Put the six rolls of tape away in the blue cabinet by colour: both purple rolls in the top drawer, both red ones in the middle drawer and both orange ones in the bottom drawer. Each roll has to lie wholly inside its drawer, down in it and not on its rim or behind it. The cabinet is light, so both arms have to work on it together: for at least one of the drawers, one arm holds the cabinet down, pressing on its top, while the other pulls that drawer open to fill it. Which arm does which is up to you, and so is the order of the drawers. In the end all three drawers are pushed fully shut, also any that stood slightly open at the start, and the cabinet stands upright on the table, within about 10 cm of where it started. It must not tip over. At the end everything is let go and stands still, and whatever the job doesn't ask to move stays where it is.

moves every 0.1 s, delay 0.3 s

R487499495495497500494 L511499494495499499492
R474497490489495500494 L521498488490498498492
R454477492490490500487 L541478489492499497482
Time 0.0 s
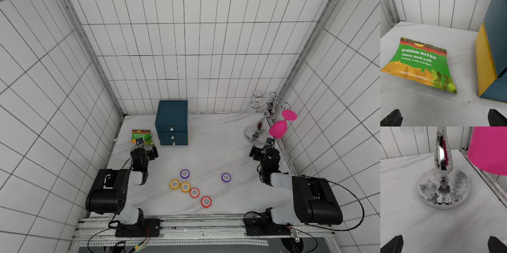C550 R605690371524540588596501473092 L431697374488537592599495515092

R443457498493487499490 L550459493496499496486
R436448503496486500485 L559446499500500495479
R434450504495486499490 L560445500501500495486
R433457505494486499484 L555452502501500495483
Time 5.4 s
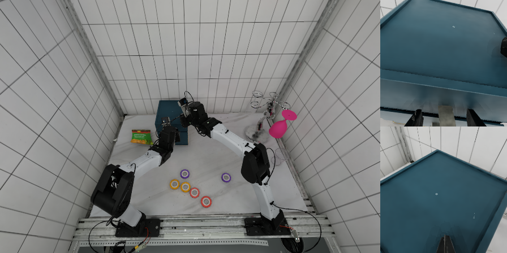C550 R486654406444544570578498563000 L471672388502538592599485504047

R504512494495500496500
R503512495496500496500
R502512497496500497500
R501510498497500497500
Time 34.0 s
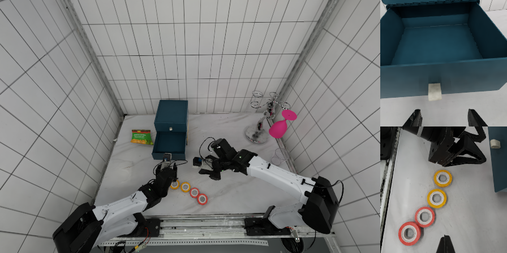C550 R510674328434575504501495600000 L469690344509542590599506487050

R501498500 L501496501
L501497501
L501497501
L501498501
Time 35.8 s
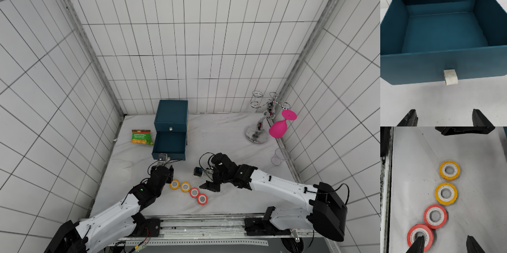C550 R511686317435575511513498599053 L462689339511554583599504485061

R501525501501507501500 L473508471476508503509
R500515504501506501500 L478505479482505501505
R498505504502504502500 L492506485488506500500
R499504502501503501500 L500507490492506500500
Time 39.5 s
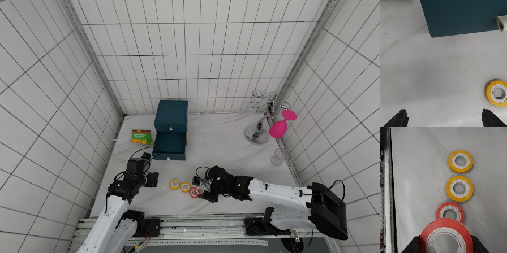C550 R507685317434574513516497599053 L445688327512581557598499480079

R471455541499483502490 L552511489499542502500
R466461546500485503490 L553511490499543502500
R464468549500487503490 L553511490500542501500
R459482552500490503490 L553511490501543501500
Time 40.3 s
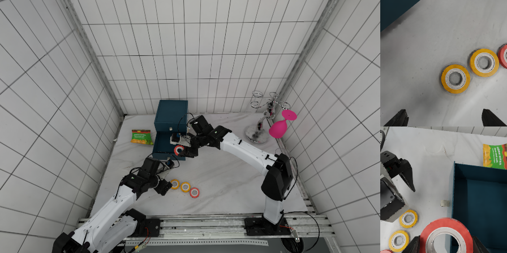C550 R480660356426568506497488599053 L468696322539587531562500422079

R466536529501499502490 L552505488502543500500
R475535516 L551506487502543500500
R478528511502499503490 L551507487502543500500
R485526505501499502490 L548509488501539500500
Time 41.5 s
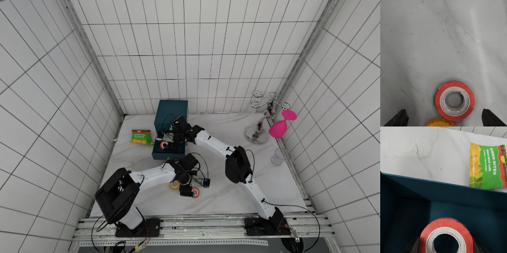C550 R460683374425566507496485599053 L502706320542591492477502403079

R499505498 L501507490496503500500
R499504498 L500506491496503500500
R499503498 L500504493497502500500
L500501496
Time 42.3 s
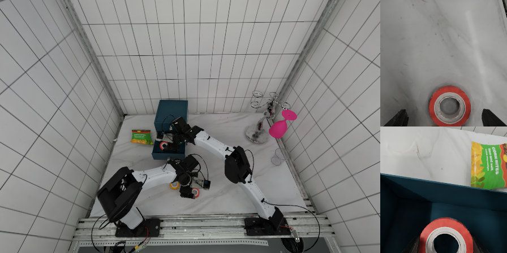C550 R460685373425566506496486599053 L503708318542590488474500404079

hold
R501499500500500500514
R500499500500500500512
R501499500500500500511
hold
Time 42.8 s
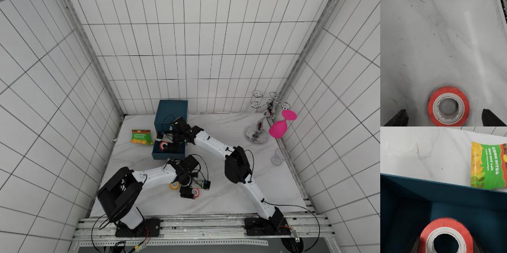C550 R460685373425566506496486599053 L503708318542590488473500404079

hold
hold
R508489497498500498500 L502507500501500500500
R516478493496500496500 L504514500502499499500
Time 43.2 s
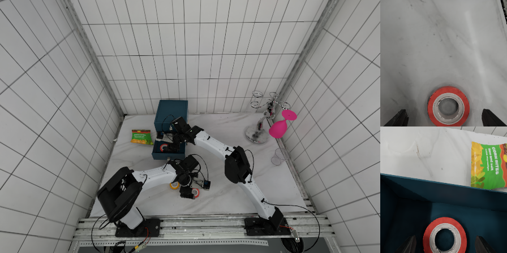C550 R460685373425566506496486599065 L503708318542590488473499404079

R526454490496500497500 L502517499501499500500
R532430489498501499500 L501517500
R541414483500503500500 L503510503
R548400480502506502500 L504505504
R553398473502508502500 L504502505
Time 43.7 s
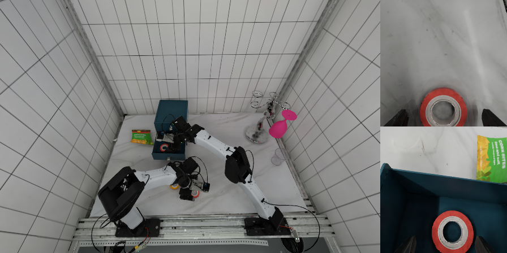C550 R464682370430571502495493600065 L502713316542590487473499404079

R555410468501510501500 L503502504
R557430464498513499506 L502502503
R558445462496516498506 L502502503
R559456458496521499506 L501504502500499501481
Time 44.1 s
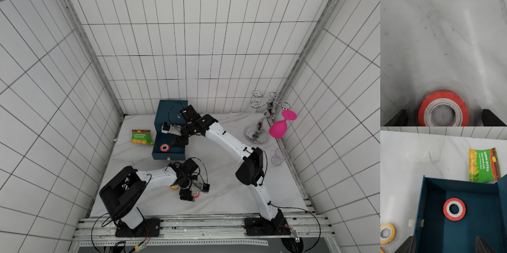C550 R475657365428569506500491600065 L502713316542590488473500404079

R559459455497524501500 L500505502500499501481
R556468450499528504500 L500504502500500501467
R549473449502530508500 L500502501500500501477
R540491447503528509506 L492486494497499504460
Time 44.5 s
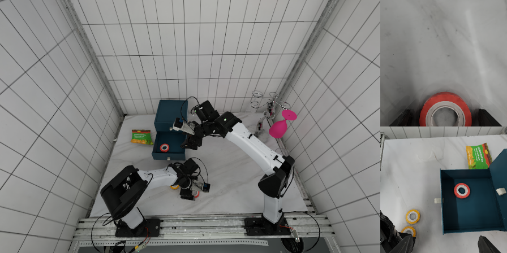C550 R495641350432572514517497598072 L503714317542590488474499403061

R535503451503527510506 L484470488494499508460
R524509461503520508500 L477445496494491507460
R516509470503513506500 L475424506497484504490
R507498491504510506500 L467419519499476502490
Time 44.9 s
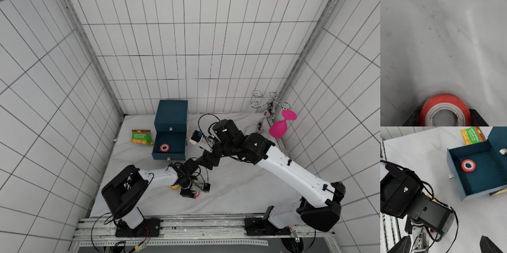C550 R510641327435571527538499593078 L501713316540591486474496403051

R504493502504508505500 L457424527499471503490
R502488508504507505500 L452434534497471505490
R501487507504504505500 L452439537497472505490
R501488505504503504500 L456446546497478506490
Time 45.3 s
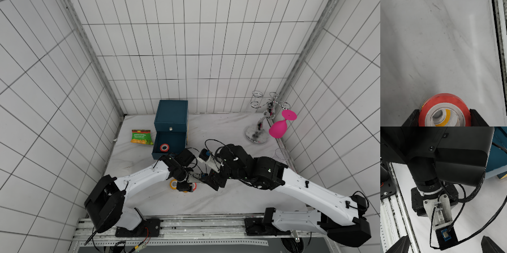C550 R514646317436571531544500590078 L497692321543590494490499401051

R501488505504502504500 L459454552497482507490
R502489504504502504500 L465471563496490509490
R502491502503502503500 L469482568497497510490
R502495502 L477497570498502509490
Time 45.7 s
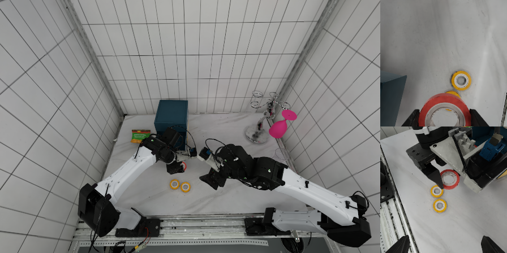C550 R514645319436569534547500588078 L483669340541591510523500403051

L482508568499504508490
R500503500 L489523553501504506490
R500503500 L494532543502504504490
R499503500 L497535525503503503490
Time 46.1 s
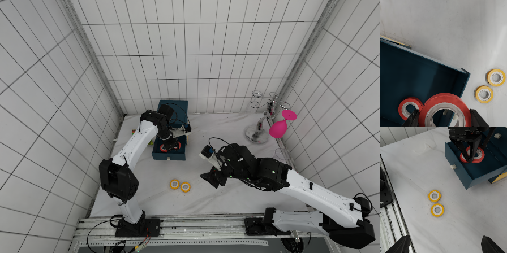C550 R514642319435566537549499587078 L476667366534594511528501404051

R499502499 L499535519504503501490
R499502499 L498535507502502501490
R499502499 L497534501499502501490
R499502500 L497521501
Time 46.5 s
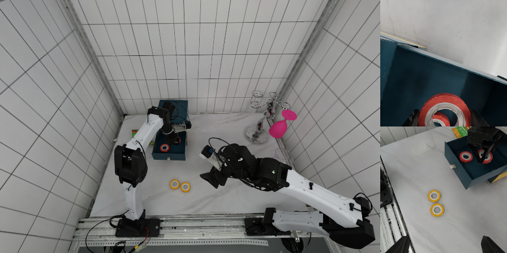C550 R514642319435566537549499587078 L476678375531595509526500404051

R500502500 L498509504
R500502500 L498501505
L498499503
L497500502
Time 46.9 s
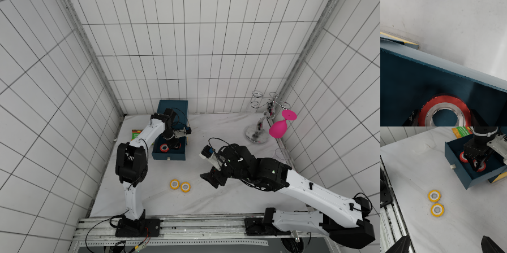C550 R514642319435566537549499587078 L476688375530595506526498403051

L497500501
L497500501
L497500501
L497500501
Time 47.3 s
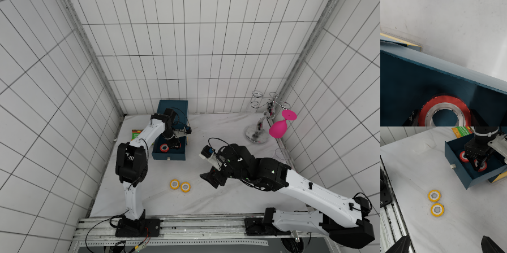C550 R514643319435566537549499587078 L476688375530595507525500403051

hold
hold
hold
hold
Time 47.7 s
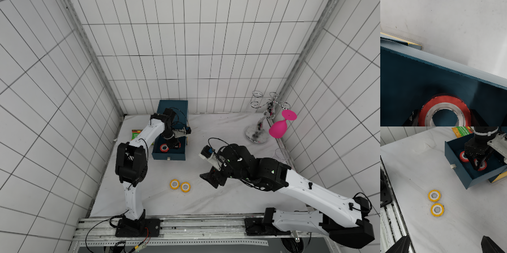C550 R514643319435566537549499587078 L475688376530595507524500403051

L500499499500499500514
L500499500500499500514
L500499500500499500513
hold
hold
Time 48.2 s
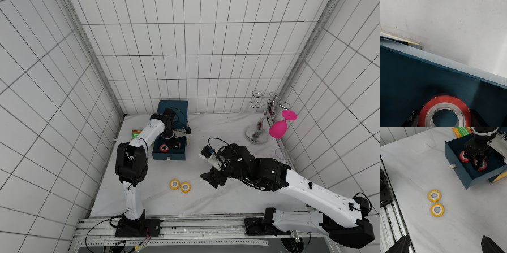C550 R514643319435566537549499587078 L475688375530595507524499403063

hold
L499482497499500500500
L496465493498499501500
L499447490500492496500
L502435489504485491500
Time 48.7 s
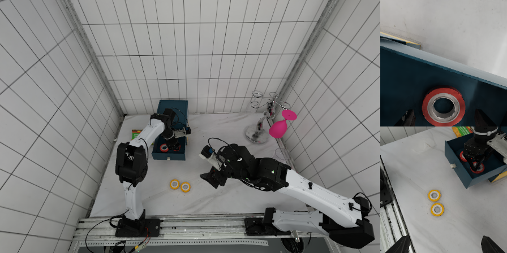C550 R514643319435567537549499587078 L475688375529595506524499403064

L507439481508475483500
L514439478514467476500
L517452470518463472496
L520463471521461471500
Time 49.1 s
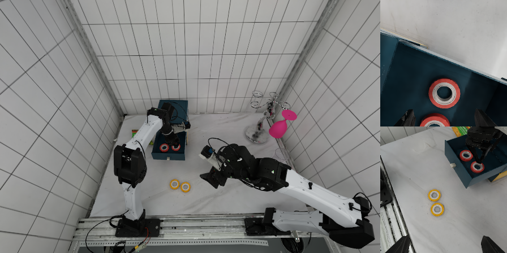C550 R514643319435567537549499587078 L475674374532594513535501406064

L517477474523461472494
L508483481525459474500
L495489489528457476495
L487491493530456478500
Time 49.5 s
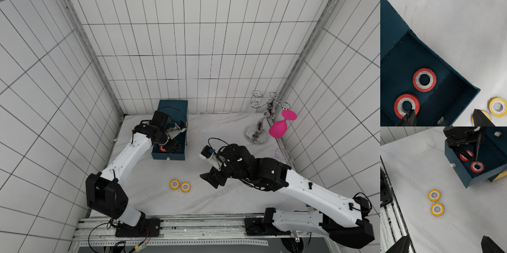C550 R514643319435567537549499587078 L478666356542582540566503425059

L479496498532456479494
L472499500533457480500
L467509503531461483494
L466515502528465486500
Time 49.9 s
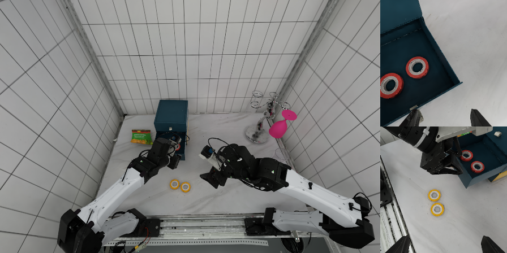C550 R514643319435567537549499587078 L477672346533564569588505453053

L473510505523474488500
L482502506519482489500
L495491520515491490500
L504489530512497492500
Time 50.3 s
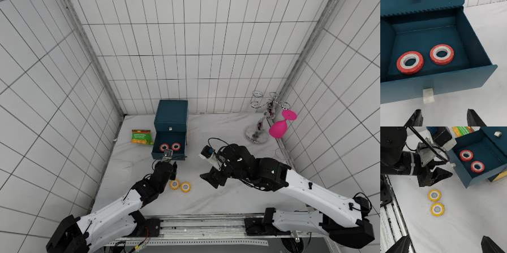C550 R514643319435567537549499587078 L469686342512547588598507483048

L506493543508500495500
L507496550506502497500
L509489557507503497500
L512483561508504496500
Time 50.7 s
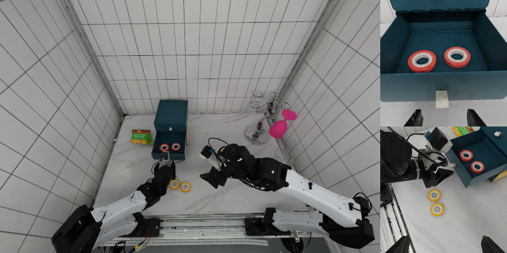C550 R514643319435567537549499587078 L466691349505542591600505492048

L511480563508504496500
L510481563507503497500
L509481560507503498500
L508481558508502498500
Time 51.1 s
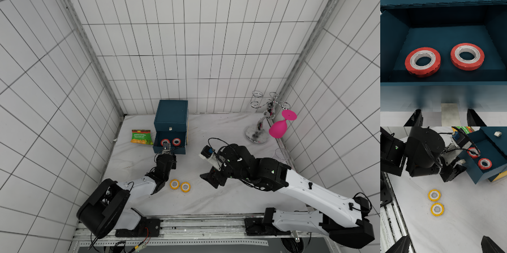C550 R514643319435567537549499587078 L466694366504544590600505493048

L507482547508502498500
L506482538508502498500
L506482529507502498500
L505482526507501498500
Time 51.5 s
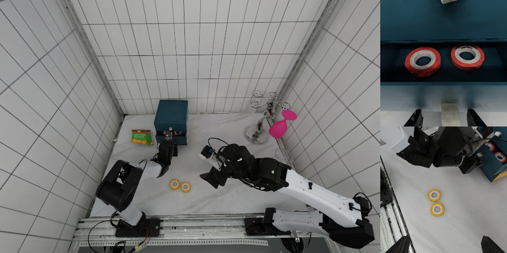C550 R514643319435567537549499587078 L467694382504544590600505494048

L504483519507501498500
L503486512506501499500
L501486508506501499500
L501486508506500499500
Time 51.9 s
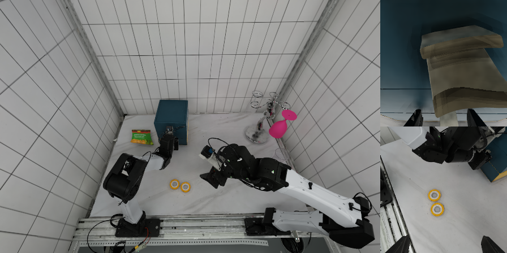C550 R514643319435567537549499587078 L468693390505543590600503493048

L501486508506500499500
L500486508506500499500
L500485494506500499500
L498484480507499498500
L499488470508500498500
L500494463507500498500
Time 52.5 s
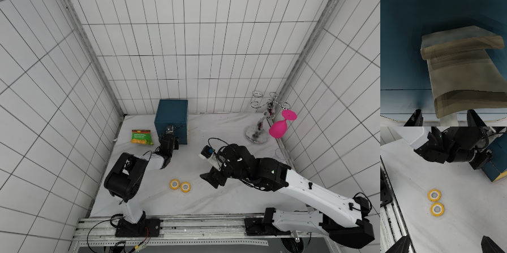C550 R514643319435567537549499587078 L468693391505542591600504493048

L503515474506500498500
L503534484505500498500
L500550494500499500500
L499559496495500502500
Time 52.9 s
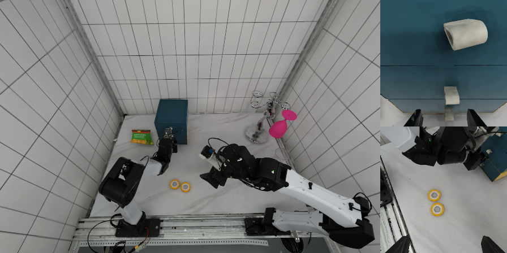C550 R514643319435567537549499587078 L467691383506535593600502493048

L500539506496500501500
L502519515
L503501524
L502495526502500499500
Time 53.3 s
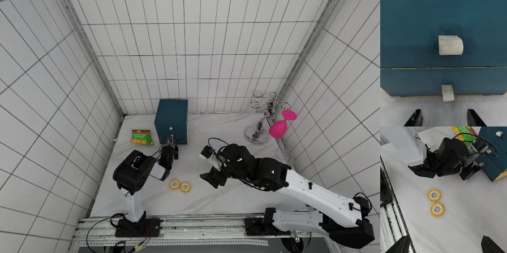C550 R514643319435567537549499587078 L467710383505540592600504492048

L502501514
L501509502497501501500
L501510496496501501500
L500509495496501501500
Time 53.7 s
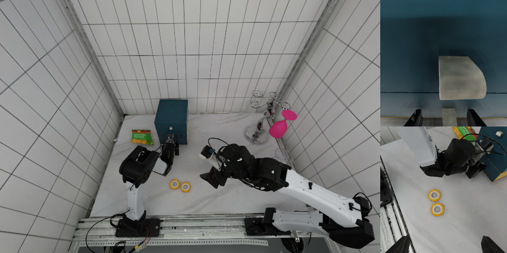C550 R514643319435567537549499587078 L468707392505535593600502494048

L500509495496500501500
L500509495496500501500
L500509495496500501500
L500508496497500501500
L501506496
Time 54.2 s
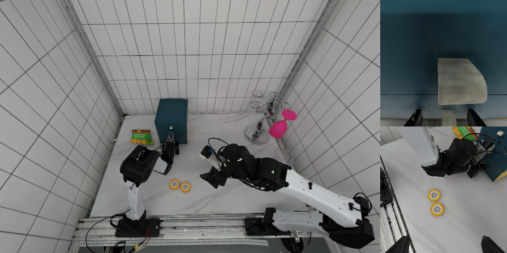C550 R514643319435567537549499587078 L468708393505535593600502494048

L501504497
L501503498
L500503498
L500502498
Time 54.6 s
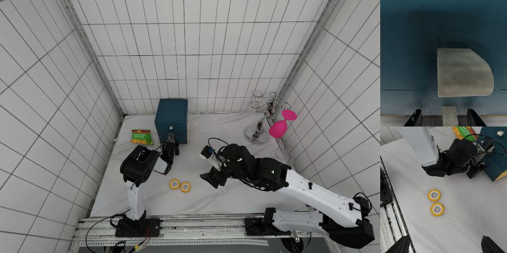C550 R514643319435567537549499587078 L467709392505537593600503494048

L500502498
L500501499
hold
L503501499500500500492
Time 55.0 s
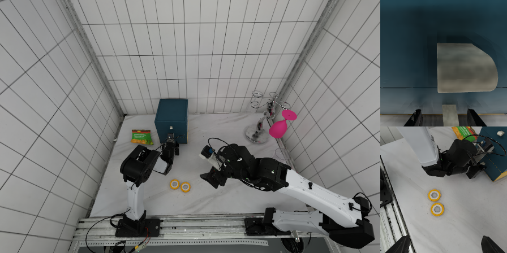C550 R514643319435567537549499587078 L467710392505538592600503494048

L507501498500500500492
L506501499500500500482
L504500500500499500486
L500499501500498500492
L499498501
L499498502
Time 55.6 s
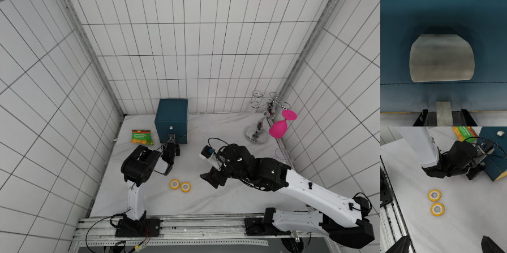C550 R514643319435567537549499587078 L469710391506539592600503492027

L499497502
L500497502501499500483
L501497502501499500483
L501496502501500499491
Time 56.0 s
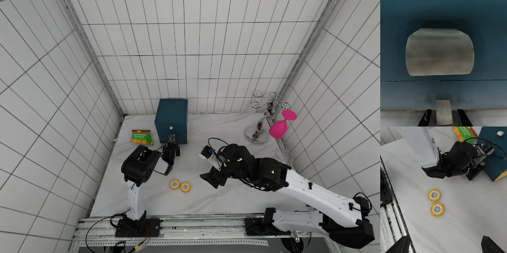C550 R514643319435567537549499587078 L469711391505539592600503493027

L501496502501500499495
L501496502501500499495
L501496502501500499495
L499494488503499499504
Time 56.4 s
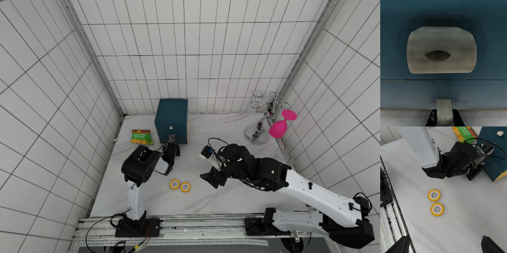C550 R514643319435567537549499587078 L469711391504539592600504494015

L498491475504498498500
L496492457504498498500
L496492447503498498500
L495492444503498498500
L495493445503498498500
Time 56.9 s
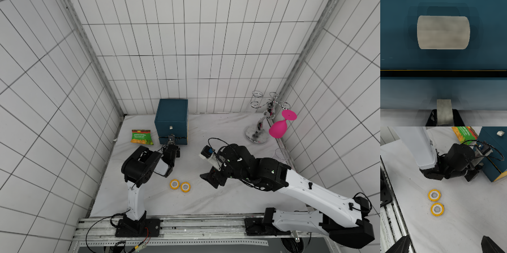C550 R514643319435567537549499587078 L468711387503539592600503495015

L494494445502498499500
L494496444
L497497450501500499500
L499498457501502500500
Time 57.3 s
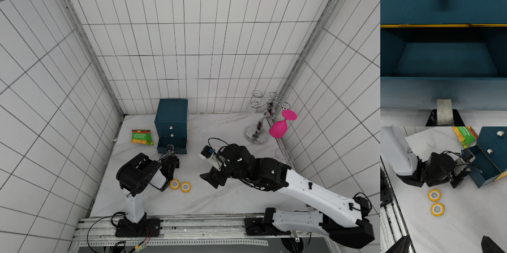C550 R514643319435567537549499587078 L468711369502539592600504496015

L500497474
L500497486
L500497493501501500532
L500497493501502499532
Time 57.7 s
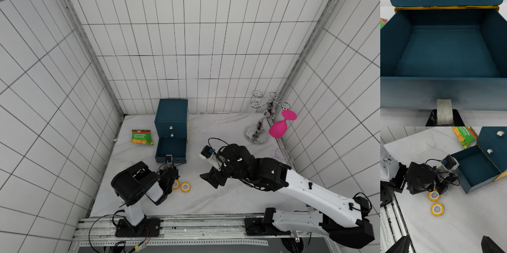C550 R514643319435567537549499587078 L467711354502539592600504496014

L497499481498503502520
L492501468494503505500
L502503461489516506500
L510507460484526508500
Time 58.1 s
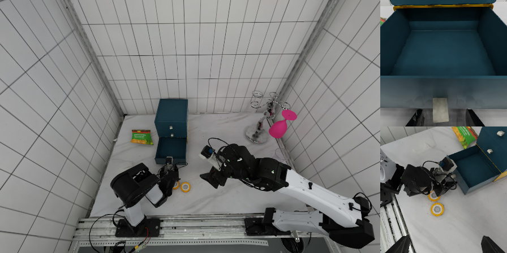C550 R514643319435567537549499587078 L468711352503539592600504495045

L515512461480535509508
L518516461477541511508
L514518461477543513509
L515516461477544513505
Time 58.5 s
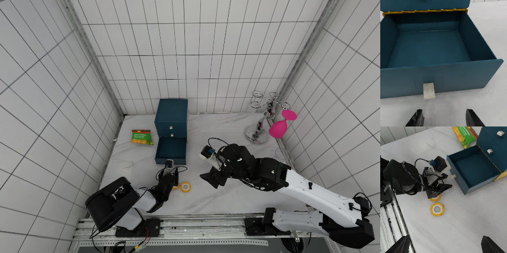C550 R514643319435567537549499587078 L472705344518541589598502479047

L514511462478544514508
L513509461479543514506
L507511461479541517509
L501513460480538519506
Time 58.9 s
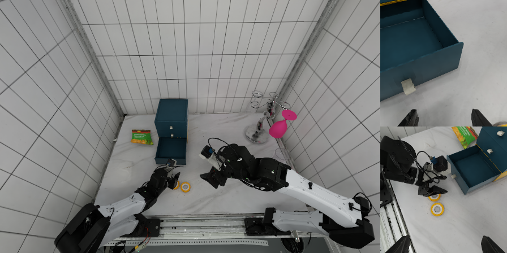C550 R514643319435567537549499587078 L475702338545558568583502444060

L497515462480536521509
L495515462481534521507
L494517469484528520509
L493518475487522519506
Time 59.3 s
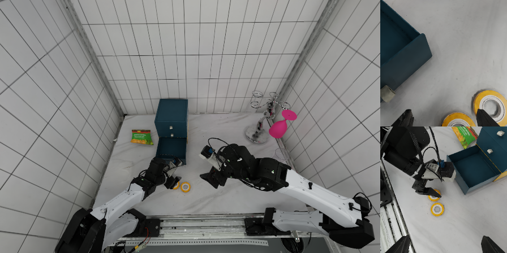C550 R514643319435567537549499587078 L476700334552573545563503422069

L494524478490516513500
L494528482493510509500
L495521486496507505500
L495515488497505503500
